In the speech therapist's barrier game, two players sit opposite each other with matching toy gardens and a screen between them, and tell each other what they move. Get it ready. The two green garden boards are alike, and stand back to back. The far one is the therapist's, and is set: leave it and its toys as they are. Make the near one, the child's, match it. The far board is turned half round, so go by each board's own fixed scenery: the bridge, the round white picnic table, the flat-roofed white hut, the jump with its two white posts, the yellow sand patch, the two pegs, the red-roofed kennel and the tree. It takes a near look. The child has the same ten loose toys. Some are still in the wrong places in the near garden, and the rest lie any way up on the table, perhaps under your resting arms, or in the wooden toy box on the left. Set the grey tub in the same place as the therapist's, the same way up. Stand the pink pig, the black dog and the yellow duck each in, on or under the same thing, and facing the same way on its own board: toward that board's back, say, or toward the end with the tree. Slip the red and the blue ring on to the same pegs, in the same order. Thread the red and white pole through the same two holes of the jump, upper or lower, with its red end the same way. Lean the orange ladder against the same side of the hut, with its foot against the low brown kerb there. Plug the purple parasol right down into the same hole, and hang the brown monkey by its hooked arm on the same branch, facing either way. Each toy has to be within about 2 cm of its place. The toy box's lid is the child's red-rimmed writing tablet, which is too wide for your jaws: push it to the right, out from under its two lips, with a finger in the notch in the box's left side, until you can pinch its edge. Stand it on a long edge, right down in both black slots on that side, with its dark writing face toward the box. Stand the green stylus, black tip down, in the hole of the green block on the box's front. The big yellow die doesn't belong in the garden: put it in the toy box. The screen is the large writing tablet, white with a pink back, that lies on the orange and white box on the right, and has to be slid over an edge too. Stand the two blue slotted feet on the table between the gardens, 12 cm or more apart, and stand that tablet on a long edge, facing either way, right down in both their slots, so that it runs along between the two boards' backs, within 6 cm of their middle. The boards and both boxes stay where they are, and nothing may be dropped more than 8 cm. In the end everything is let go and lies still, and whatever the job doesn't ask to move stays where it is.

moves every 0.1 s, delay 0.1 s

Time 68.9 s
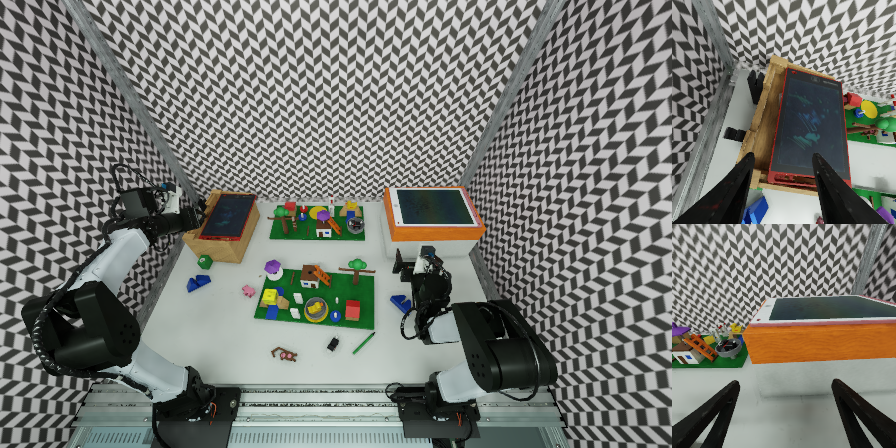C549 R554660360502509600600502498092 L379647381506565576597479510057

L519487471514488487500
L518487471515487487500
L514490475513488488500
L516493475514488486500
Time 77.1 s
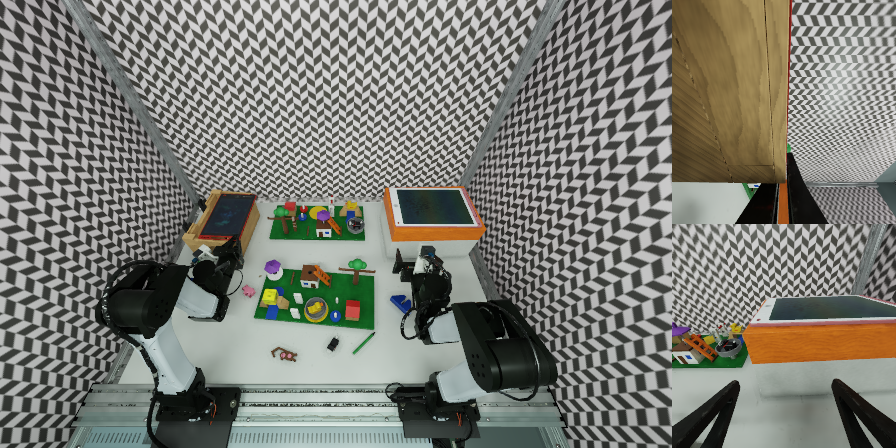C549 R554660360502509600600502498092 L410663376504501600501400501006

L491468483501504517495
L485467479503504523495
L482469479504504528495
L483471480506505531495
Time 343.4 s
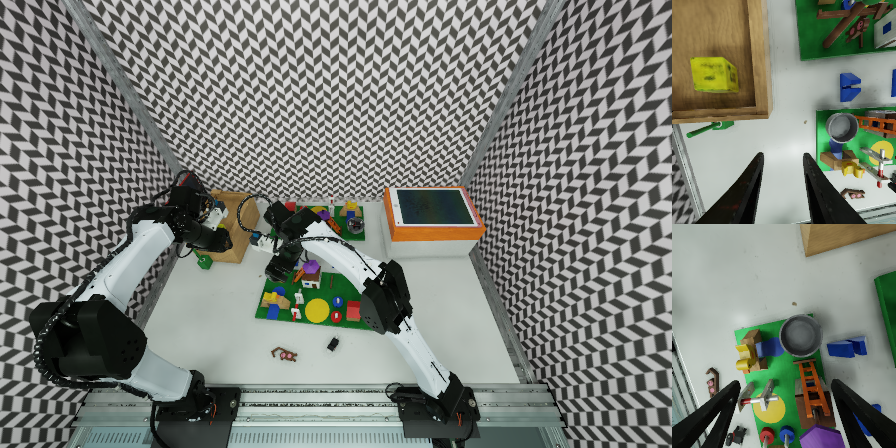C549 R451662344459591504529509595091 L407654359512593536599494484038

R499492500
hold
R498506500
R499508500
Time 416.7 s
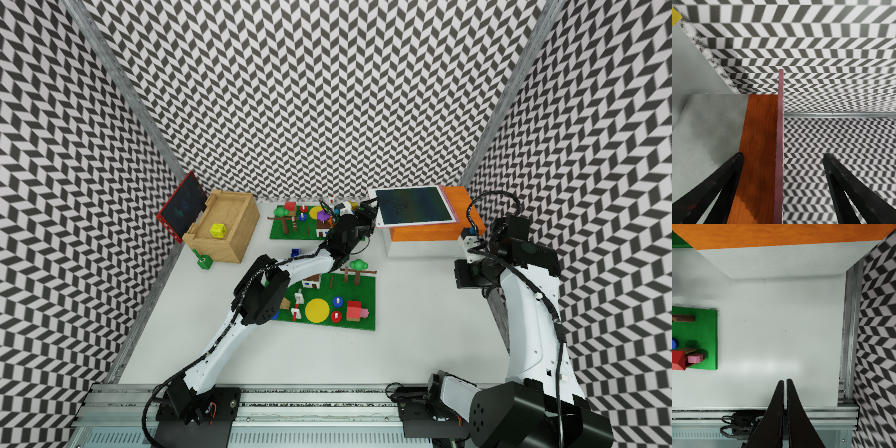C549 R576647328501594534600500499002 L529652400558500581501400500079

L502504503
L501506503
L501506503
L500506503
L500506504
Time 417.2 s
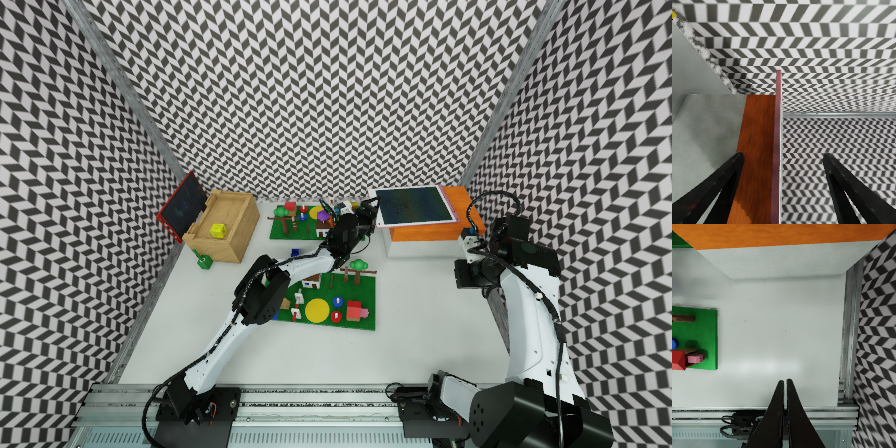C549 R576647328501594534600500499002 L530652400558500581500400499079

L501506503
L501506502
L500504500
hold
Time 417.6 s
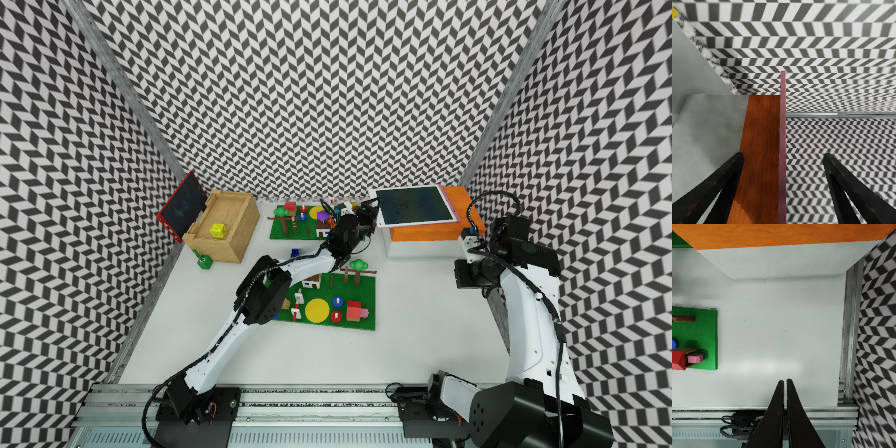C549 R576647328501594534600500499002 L530653401558500581501400500079

hold
hold
L500499500500500499460
L499499500500500500460
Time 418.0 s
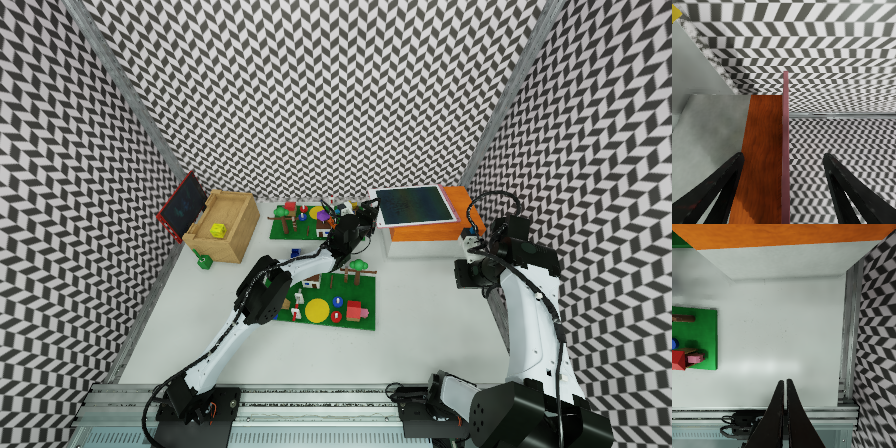C549 R576647328501594534600500499002 L530654401558500581501400500070

L499499500500500500460
L500499500500500499460
L499499500500500499469
L500499500500500500492
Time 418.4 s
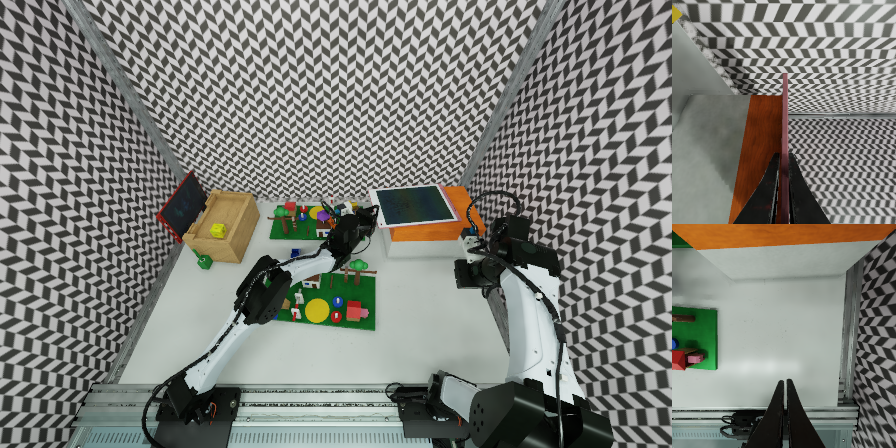C549 R576647328501594534600500499002 L530654401558500582501400500007

L500500500500500500495
L500500500500500500495
L500500500500500500495
L498477499502500497495
L497453498505500493495
L497445498504501493495
L498437497504502493495
L491425495497504498495
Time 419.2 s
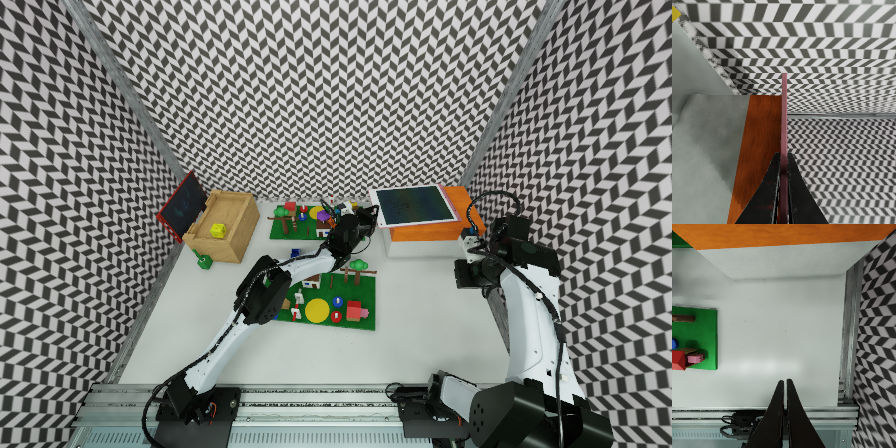C549 R576647328501594534600500499002 L530653401558500582501400500006

L491427495498504497495
L486420493494505501495
L489430494497504498495
L478421490495505499495
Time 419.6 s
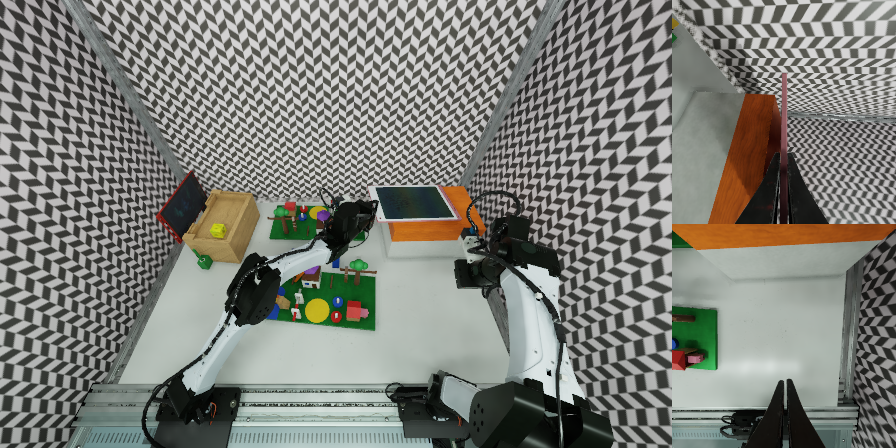C549 R576647328501594534600500499002 L529647400559510580507401508006

L481428490498504496495
L471417486495504498495
L478427489498503495495
L469421483495504496495
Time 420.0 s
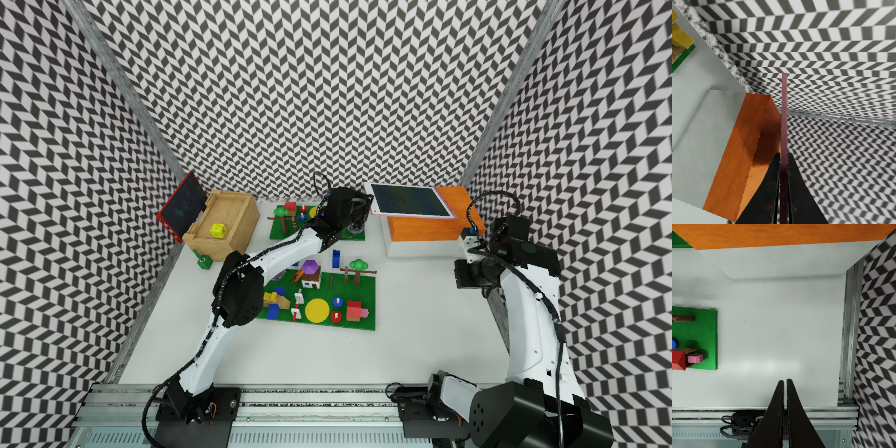C549 R576647328501594534600500499002 L523639398560524576515403519006

L476426486499503493495
L483432488501503492495
L474424484500503492495
L480431485501503492494
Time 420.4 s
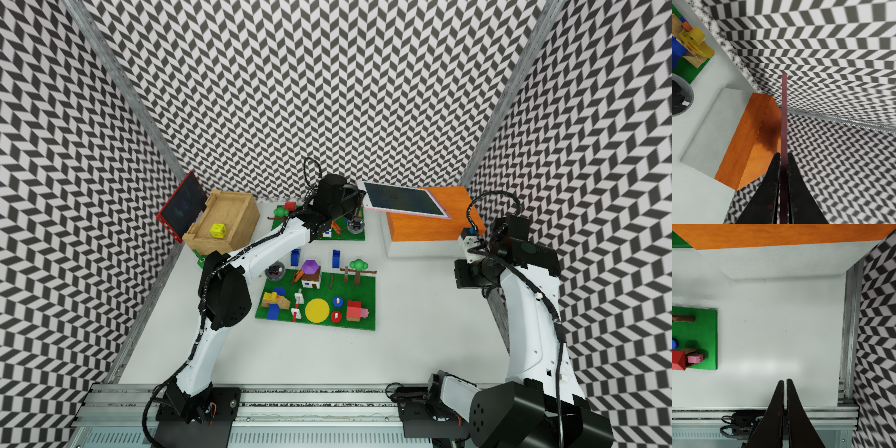C549 R576647328501594534600500499002 L516633395560534573519406528006

L483432487503503491494
L477427486502502490494
L471426481500503490494
L475430483501503490494
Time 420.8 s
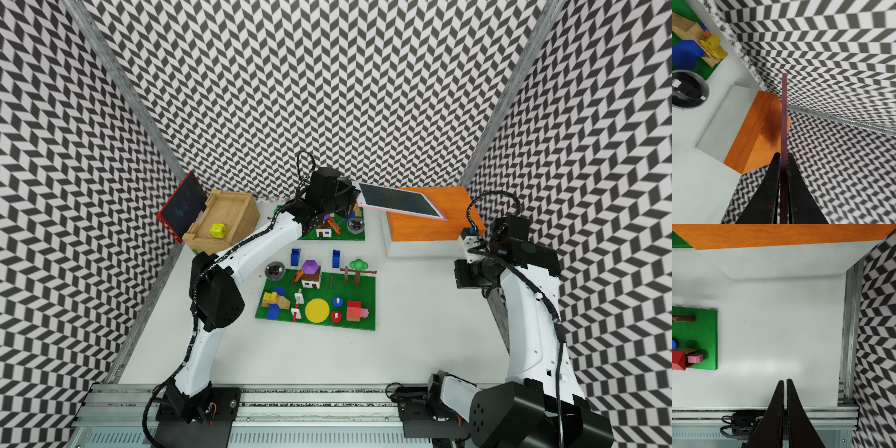C549 R576647328501594534600500499002 L512630393560539570522408533006

L482431487504502489494
L480432484503502490494
L486440485503503490494
L475440480499503491494
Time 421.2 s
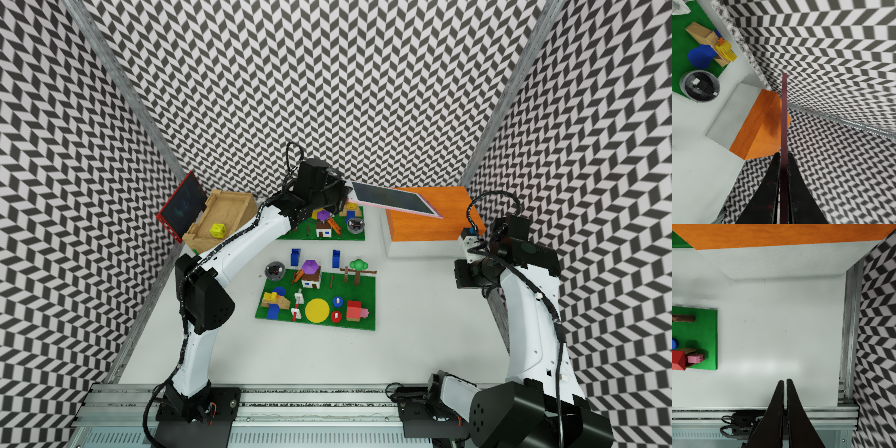C549 R576647328501594534600500499002 L505625390560545566523411540006

L465435478498503490494
L471435480500503489494
L468433477499503489494
L481440481501503489494
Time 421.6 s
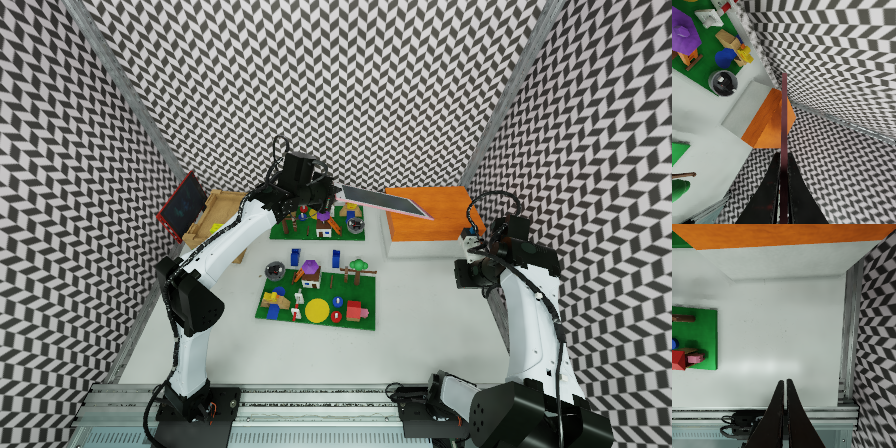C549 R576647328501594534600500499002 L496622387560551561523415547006

L477449477497504490494
L469454475494503490494
L462456472491503490494
L457459471488502490494
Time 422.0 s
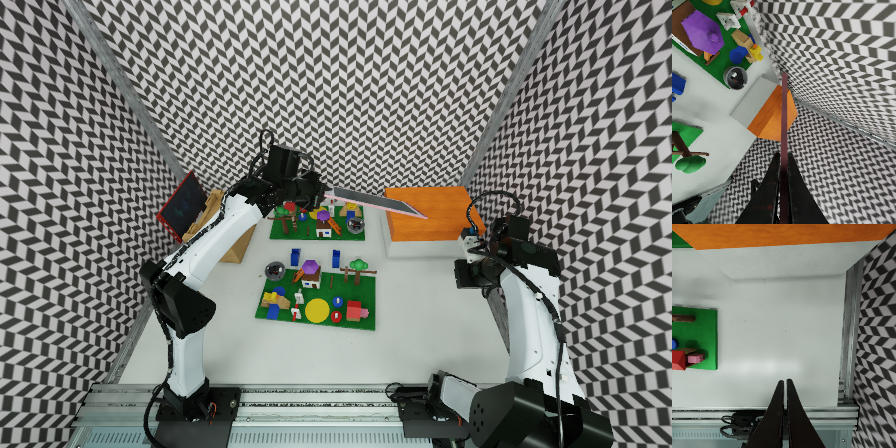C549 R576647328501594534600500499002 L488619383562556555523420555006

L459466469485503489494
L471469471487503490494
L476482477486503490494
L480492483485502491494
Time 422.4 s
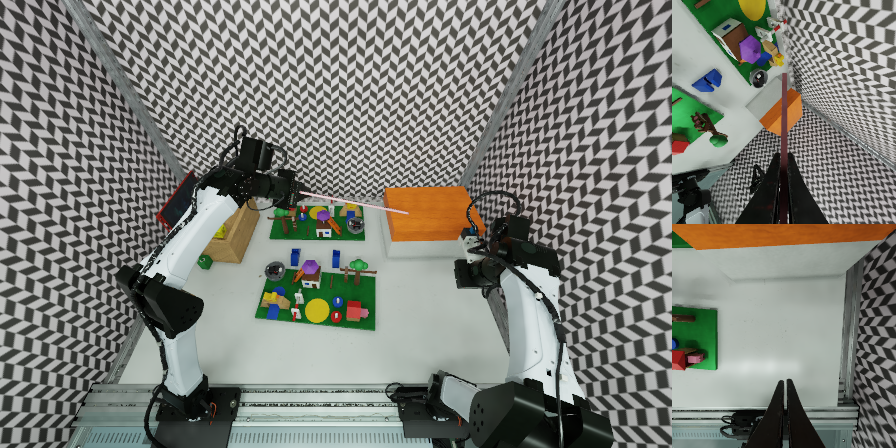C549 R576647328501594534600500499002 L474619379562563546520430569006

L485493487487502491494
L484502491484500491494
L485512493481500491494
L491510493484501492494
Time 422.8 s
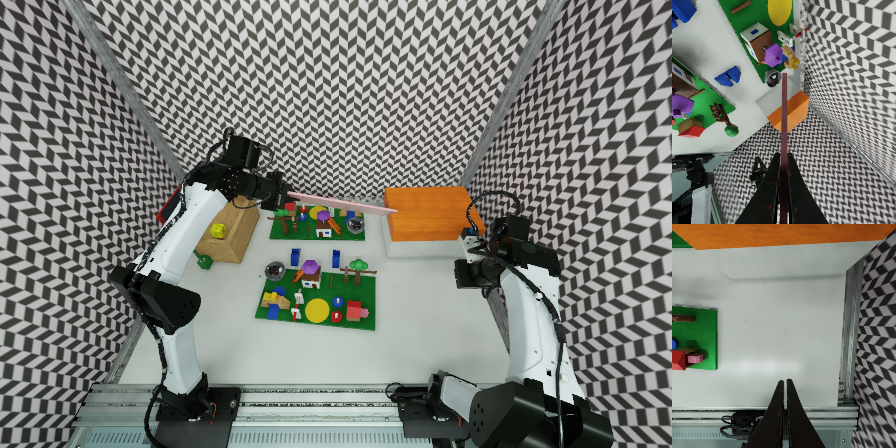C549 R576647328501594534600500499002 L468621377563567539517439577006

L491516493482500492494
L491516493480500491494
L496508492484500491494
L494513495483499491494
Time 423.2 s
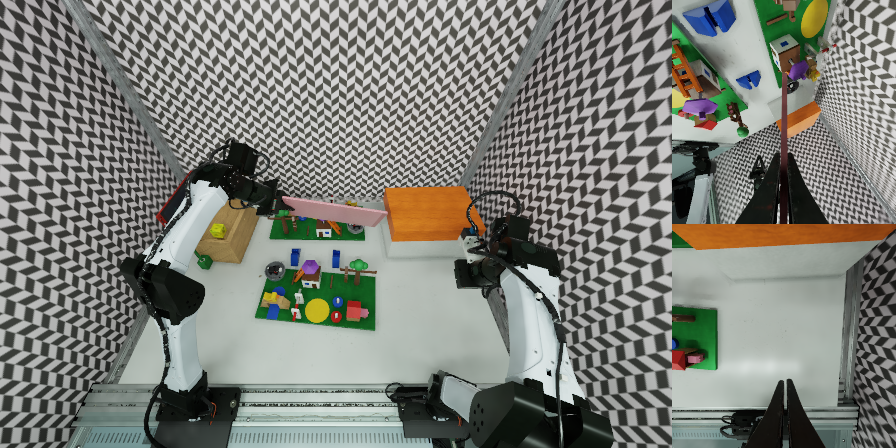C549 R576647328501594534600500499002 L462632377563573526514456589006

L493518494481498491494
L496511493484499491494
L496516494483499491494
L497516492484499492494
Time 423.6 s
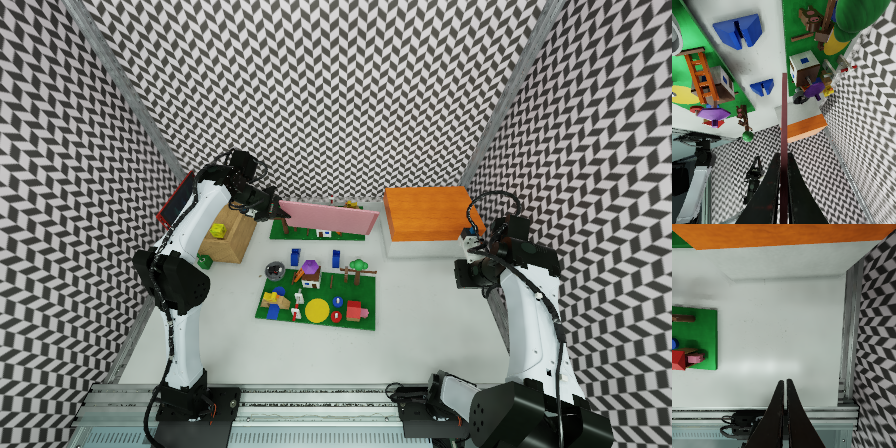C549 R576647328501594534600500499002 L457642377563576516510471595006

L498515491484499491494
L499512491486499492494
L501509491487499492494
L502507490489499492494
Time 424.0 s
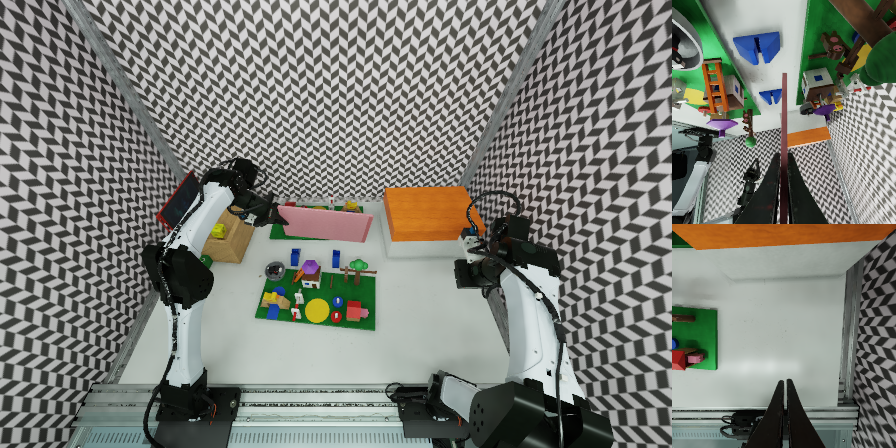C549 R576647328501594534600500499002 L455650377563578508508483598006

L503504490489499492494
L503502490490499492494
L504500491491499492494
L504500491492499492494
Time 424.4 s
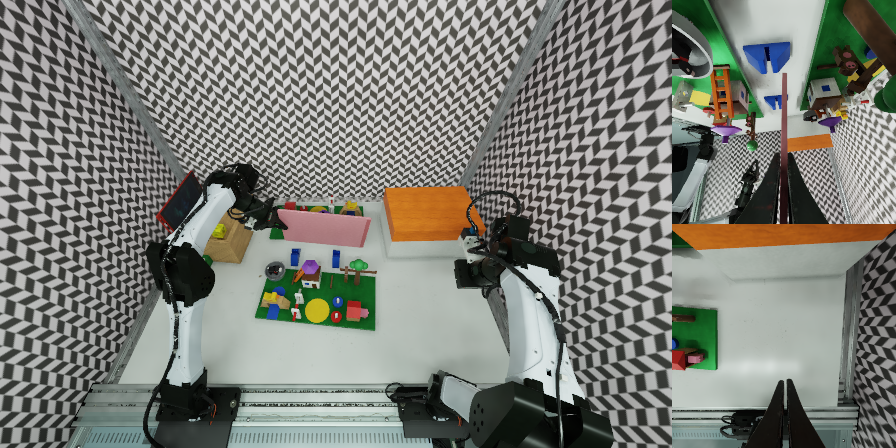C549 R576647328501594534600500499002 L453654376562578504508489599006

L504500490491499492494
L504501490491498493494
L504498492492498493494
L505496492493499492494
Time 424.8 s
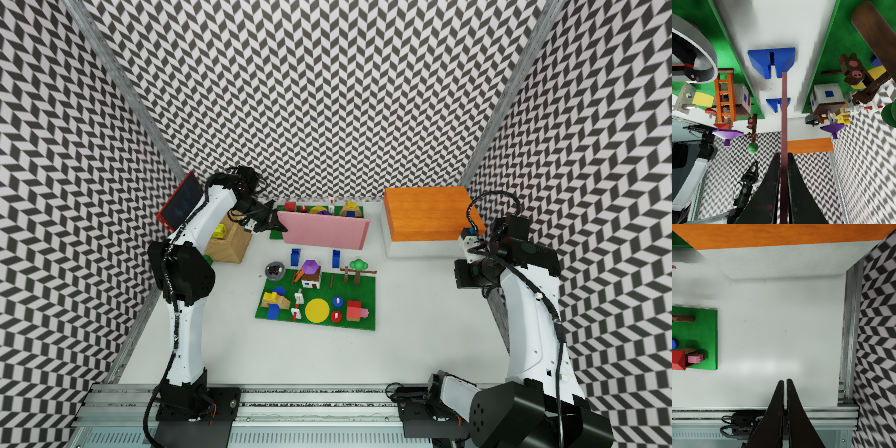C549 R576647328501594534600500499002 L453657376562578502507492599006

L505494493494499492494
L505493493494499492494
L505493493494499492494
L506493493494499492494
L506493493495499493494
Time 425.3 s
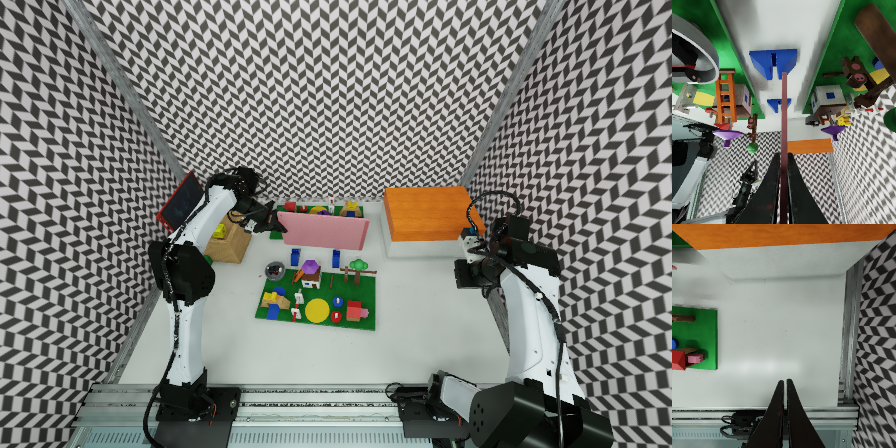C549 R576647328501594534600500499002 L453657375563578501506494600006

L505494494496500494494
L504495495497500496494
L502496497
L501498499
